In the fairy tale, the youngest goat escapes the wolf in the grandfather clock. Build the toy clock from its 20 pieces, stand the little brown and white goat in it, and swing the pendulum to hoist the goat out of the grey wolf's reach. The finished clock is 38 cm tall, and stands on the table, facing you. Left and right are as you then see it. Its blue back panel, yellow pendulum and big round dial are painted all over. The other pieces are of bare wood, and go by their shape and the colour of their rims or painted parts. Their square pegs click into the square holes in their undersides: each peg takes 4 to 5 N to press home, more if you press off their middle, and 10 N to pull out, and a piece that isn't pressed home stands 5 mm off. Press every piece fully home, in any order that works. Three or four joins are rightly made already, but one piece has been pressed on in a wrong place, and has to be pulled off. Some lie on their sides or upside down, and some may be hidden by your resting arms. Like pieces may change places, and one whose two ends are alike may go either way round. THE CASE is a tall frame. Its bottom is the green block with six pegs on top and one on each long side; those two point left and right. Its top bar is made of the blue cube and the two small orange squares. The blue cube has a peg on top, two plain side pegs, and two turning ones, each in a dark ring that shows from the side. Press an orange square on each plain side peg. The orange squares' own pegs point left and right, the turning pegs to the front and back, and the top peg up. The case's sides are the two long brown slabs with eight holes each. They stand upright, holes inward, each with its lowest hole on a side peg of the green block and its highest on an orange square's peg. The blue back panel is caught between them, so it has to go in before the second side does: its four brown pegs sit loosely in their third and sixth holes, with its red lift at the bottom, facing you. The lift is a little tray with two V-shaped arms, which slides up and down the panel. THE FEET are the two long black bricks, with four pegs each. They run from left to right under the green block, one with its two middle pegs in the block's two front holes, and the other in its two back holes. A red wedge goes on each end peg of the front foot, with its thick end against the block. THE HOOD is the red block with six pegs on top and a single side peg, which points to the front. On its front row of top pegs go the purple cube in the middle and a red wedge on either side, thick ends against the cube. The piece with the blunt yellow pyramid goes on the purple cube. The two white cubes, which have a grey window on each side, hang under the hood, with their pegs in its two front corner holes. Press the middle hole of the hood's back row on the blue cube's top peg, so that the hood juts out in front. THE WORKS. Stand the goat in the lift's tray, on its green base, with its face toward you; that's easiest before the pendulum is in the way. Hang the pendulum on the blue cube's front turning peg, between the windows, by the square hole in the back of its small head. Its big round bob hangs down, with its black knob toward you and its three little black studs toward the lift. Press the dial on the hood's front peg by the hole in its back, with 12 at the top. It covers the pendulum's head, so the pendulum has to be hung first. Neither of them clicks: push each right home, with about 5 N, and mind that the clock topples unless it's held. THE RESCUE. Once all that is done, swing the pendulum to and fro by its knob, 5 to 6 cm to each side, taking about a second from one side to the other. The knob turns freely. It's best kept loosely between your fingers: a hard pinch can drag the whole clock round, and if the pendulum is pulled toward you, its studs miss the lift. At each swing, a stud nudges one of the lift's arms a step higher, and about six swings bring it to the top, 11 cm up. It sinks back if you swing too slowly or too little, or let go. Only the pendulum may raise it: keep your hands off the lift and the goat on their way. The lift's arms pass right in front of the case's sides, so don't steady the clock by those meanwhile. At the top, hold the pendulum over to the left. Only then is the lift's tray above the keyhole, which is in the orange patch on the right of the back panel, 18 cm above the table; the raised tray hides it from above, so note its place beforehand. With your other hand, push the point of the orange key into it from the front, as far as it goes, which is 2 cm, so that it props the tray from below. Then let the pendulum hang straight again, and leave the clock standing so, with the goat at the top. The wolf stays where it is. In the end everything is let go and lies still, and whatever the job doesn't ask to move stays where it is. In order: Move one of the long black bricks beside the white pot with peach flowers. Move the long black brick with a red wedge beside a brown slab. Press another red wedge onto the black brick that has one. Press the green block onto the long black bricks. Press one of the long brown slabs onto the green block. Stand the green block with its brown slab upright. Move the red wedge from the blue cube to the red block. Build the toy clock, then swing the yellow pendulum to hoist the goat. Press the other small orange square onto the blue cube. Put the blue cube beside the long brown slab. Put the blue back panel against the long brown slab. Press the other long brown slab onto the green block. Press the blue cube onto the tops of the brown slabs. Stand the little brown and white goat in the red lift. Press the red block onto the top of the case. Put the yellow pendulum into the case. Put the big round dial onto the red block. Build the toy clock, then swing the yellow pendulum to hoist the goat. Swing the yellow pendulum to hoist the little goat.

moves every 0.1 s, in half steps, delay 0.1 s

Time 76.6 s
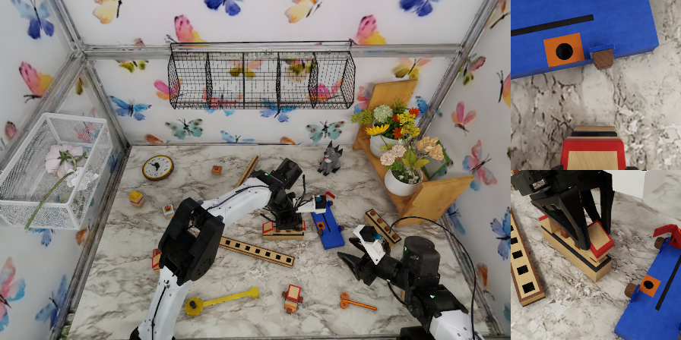C550 R558686342438540568573499568054 L533701366552586502501501400031

L499510499
L499510499
L499510499
L499510499
L499510499
L499508499
L499508499
L500506500
L499506499
L500506500
L500506500
L500504500
L500504500
L500504500
L500504500
L500504500
L500504500
L499506501
L496506504
L496508504
L496510504
L497512503
L497514503
L497516503
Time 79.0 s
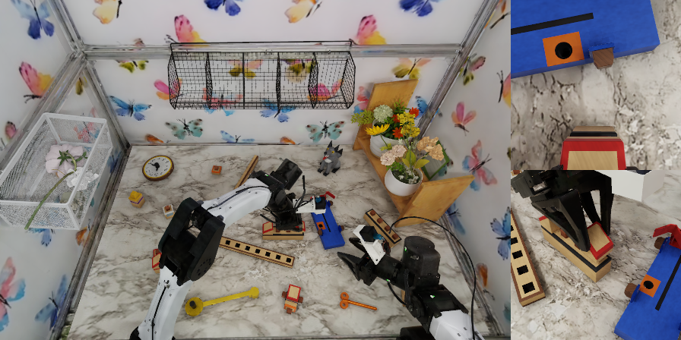C550 R558686342438540568573499568054 L533701366552586502501501400031

L497518503
L497518503
L496516501
L497514503
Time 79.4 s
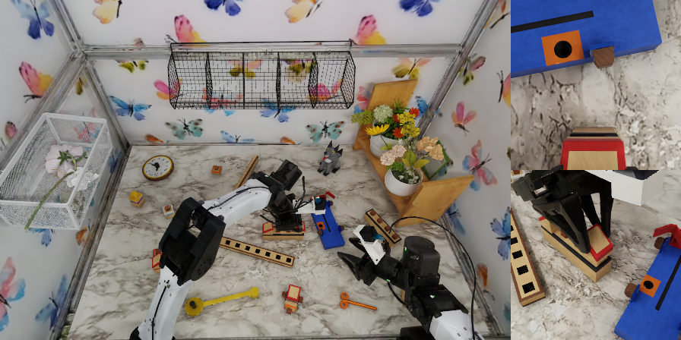C550 R558686342438540568573499568054 L533702366552586502501501400031

L497512503
L497512503
L497512503
L497512503
L497512503
L497510503
L496512501
L497510500
L497510500
L497508500
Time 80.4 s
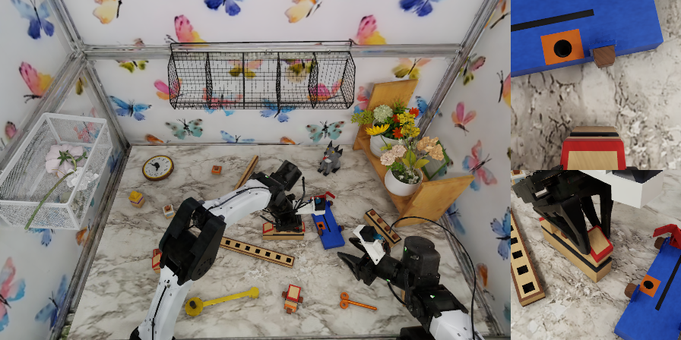C550 R558686342438540568573499568054 L533703366552586502501501400031

L499504501
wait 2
L489524497494498505490
L481548493492498512490
L471566486489498518490
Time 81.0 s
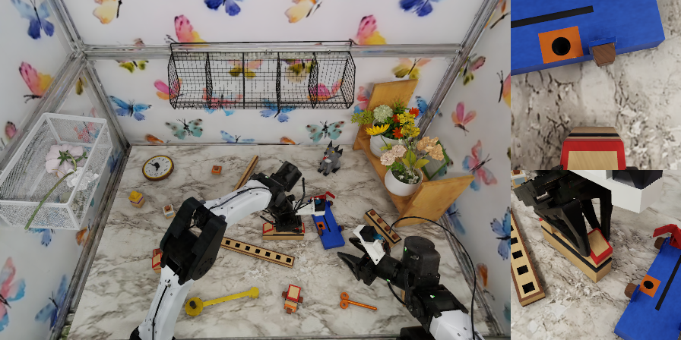C550 R558686342438540568573499568054 L533704366551586501501501400031

L462584478484498525490
L449598470483496532490
L440612462478496538490
L440612465479496537490
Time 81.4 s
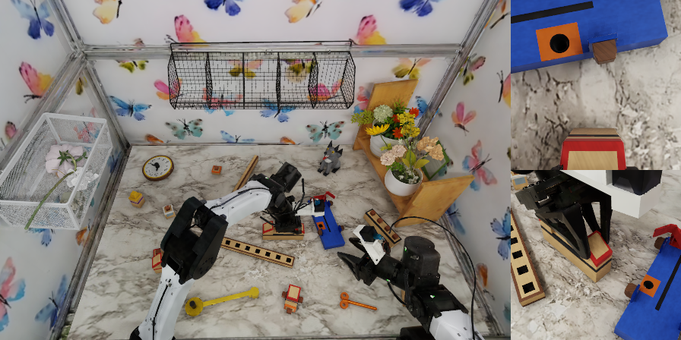C550 R558686342438540568573499568054 L533705366551586501501500400031

L440610468479496537490
L440610468479496537490
L441610467479496537490
L459578478486496526490
L475548490491498514490
L489522497497498505490
L501496504500500497490
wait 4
R511506503486510502514 L501500499500500500524
R521512505473520505514 L501500499500500500524
R535520506453536510507 L501500499500500500518
R547528504440548513500
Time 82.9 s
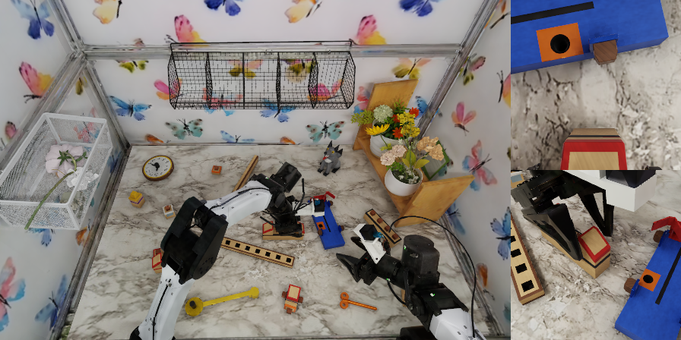C550 R559687342440544567576503565067 L533705366552586501501500400053

R553536496431556516500
R555544486427562517500
R552542480430564517500 L486492494499500501500
R552536478431566516500 L474486489497500503500
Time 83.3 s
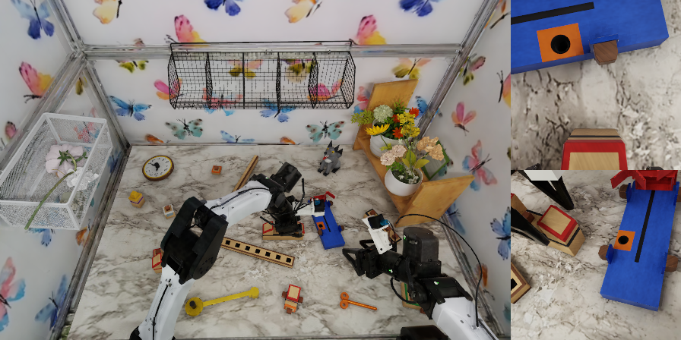C550 R566691343453559565588525541067 L533705366552586501501500400054

R551530476435568515500 L459468496500500503500
R551526473438568515500 L449444508507498502500
R551522470441570512500 L450410515524490500500
R553520466443572511500 L455386516538482501500
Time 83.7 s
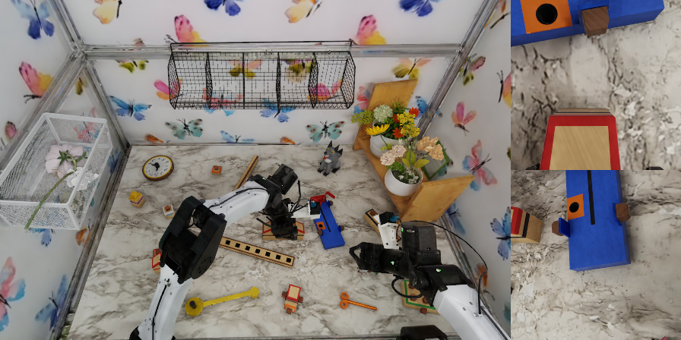C550 R572695341467575557592539503067 L528707365549587499502498400054

R552514462446574508500 L461362484547470498500
R553512458447576507500 L464346462548458494500
R554510455449578503500 L458348435546450486500
R555508451449578500500 L453348429545444476500
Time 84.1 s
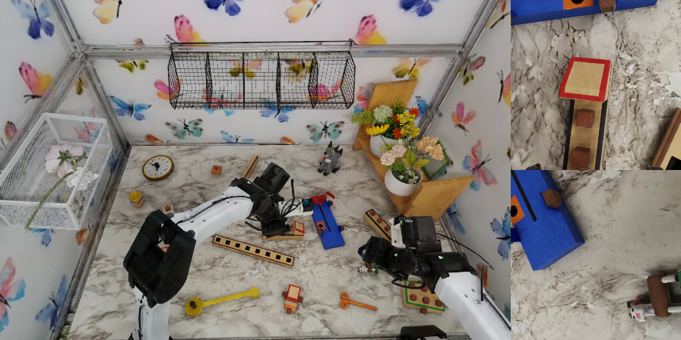C550 R578696338480586547585539464067 L520691360546587521514516402054

R557504447452578497500 L432364432543438464500
R556500442452580494500 L419378433538434455500
R557494438455582492500 L412402428530436447500
R559490437457582488500 L411420427523440442500
